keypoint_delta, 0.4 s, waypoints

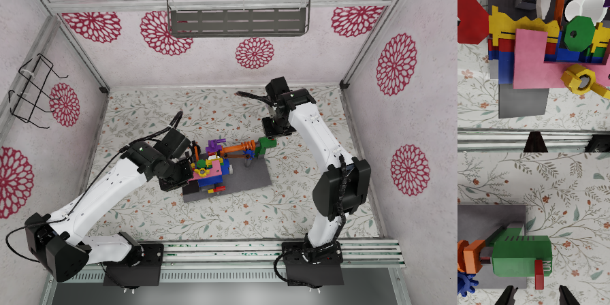R 149 728 428, -4 98 20, 98 0 20, 33. L -150 732 252, 23 97 8, 92 -24 31, 0. Camera 905, -1 90 44, 100 2 0

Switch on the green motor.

R505516500496499501505499502 L500500499500500502500500502
